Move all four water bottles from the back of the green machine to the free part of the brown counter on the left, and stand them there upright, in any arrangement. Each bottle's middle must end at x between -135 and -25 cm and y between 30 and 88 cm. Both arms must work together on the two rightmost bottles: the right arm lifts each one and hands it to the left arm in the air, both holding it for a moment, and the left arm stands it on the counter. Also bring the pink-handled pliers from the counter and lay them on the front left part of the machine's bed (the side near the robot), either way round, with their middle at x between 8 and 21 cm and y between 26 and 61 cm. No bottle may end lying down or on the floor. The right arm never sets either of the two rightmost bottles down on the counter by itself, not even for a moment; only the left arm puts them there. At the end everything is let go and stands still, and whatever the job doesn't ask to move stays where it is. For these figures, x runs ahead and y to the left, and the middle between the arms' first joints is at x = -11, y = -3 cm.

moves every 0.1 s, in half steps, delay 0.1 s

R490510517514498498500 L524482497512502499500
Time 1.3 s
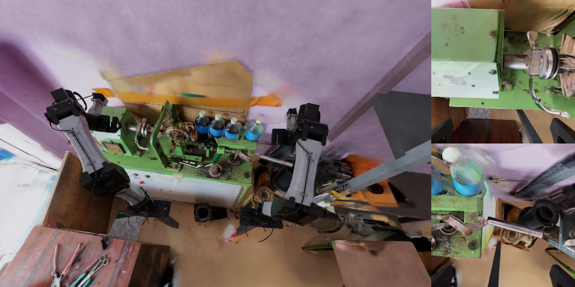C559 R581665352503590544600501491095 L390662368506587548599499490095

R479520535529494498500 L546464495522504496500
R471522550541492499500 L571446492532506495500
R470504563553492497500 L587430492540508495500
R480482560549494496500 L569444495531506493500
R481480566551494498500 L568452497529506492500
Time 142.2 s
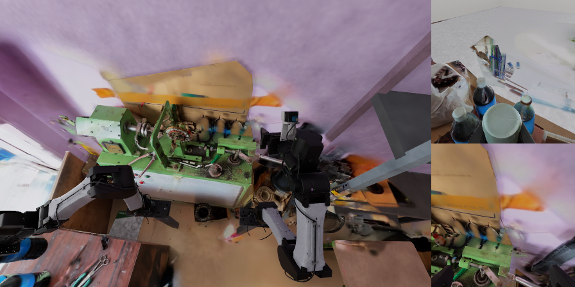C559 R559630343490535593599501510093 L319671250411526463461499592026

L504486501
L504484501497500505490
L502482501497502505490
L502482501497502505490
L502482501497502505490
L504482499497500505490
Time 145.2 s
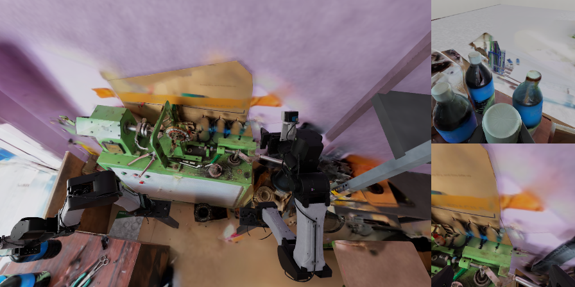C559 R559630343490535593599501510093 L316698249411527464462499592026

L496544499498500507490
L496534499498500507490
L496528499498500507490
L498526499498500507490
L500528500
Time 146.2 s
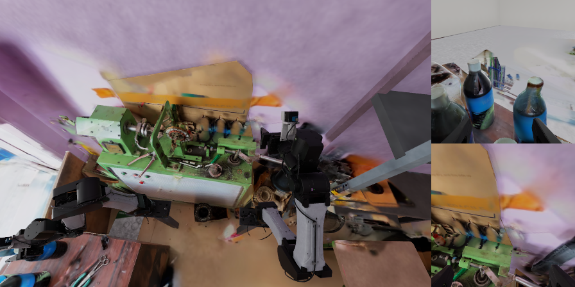C559 R559630343490535593599501510093 L314693248407503462462500593061

L517626508519500457500
L517648508523500450500
L517650508523500450500
L517646508523500450512
L522616510522500452512
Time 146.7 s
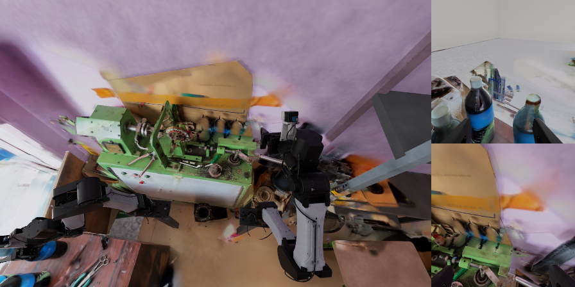C559 R559630343490535593599501510093 L314696248408505462462500593066

L528566511518498462507
L540506516513500471512
L549460519510500478512
L558436527510500478516
L560442535513500473510
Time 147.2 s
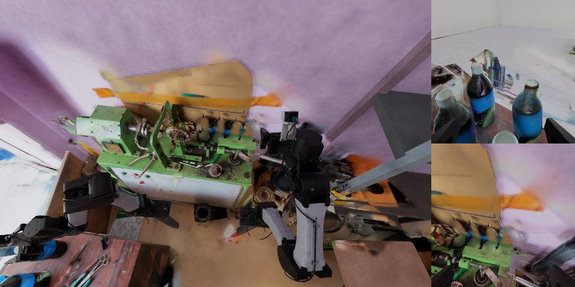C559 R559630343490535593599501510093 L320687251408509462462500593088

L557460552517506458506
L550468565522510446500
L532504555521510448500
L527546536520506453500
L522590519518502453500
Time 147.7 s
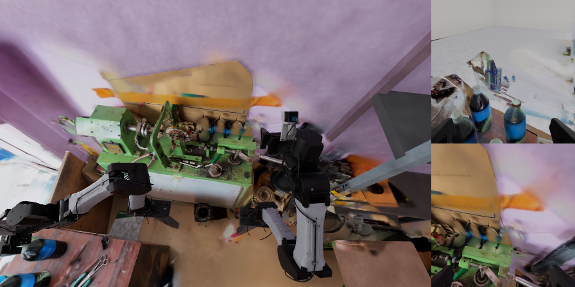C559 R559630343490535593599501510093 L327667258407515466466500594093

L516588514516500460500
L514564513512502470500
L512552511509502474500
L512544511509502479500
L509534510508500483500
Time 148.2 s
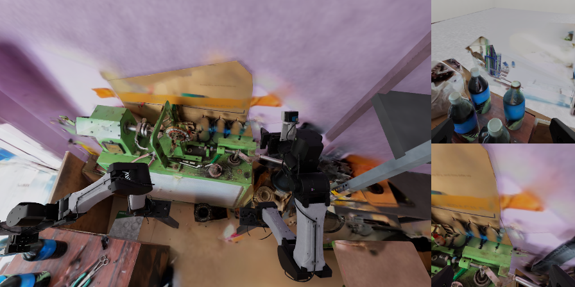C559 R559630343490535593599501510093 L328675259409527467466500594093

L508526506504500486500
L507516502504500491500
L506508498503500495500
hold
L501496498
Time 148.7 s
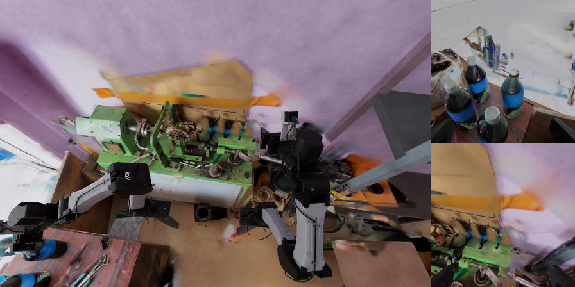C559 R559630343490535593599501510093 L329678260411534469467499594093

L499494498
L499492498
L500494500
L500496500
hold
L500496500
L500496500
L500496500
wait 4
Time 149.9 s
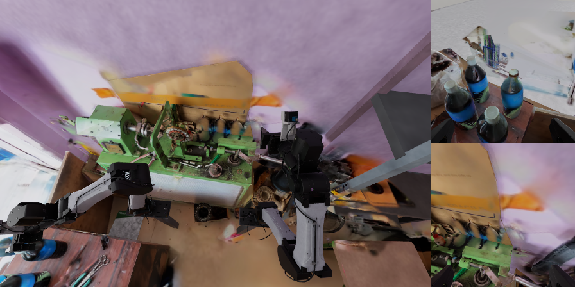C559 R559630343490535593599501510093 L329678260411533469467499594093

hold
hold
hold
hold
hold
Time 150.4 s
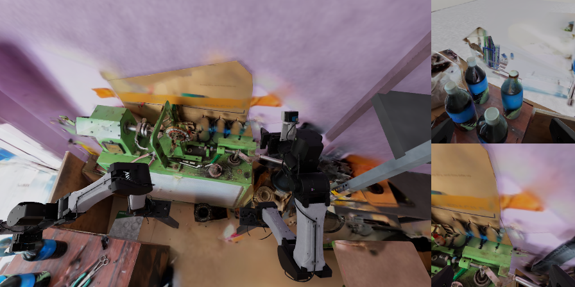C559 R559630343490535593599501510093 L329677260411533469467499594093

hold
hold
hold
hold
hold
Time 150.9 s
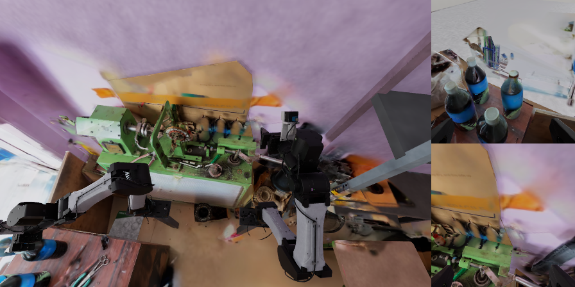C559 R559630343490535593599501510093 L329677260411533469467499594093

done
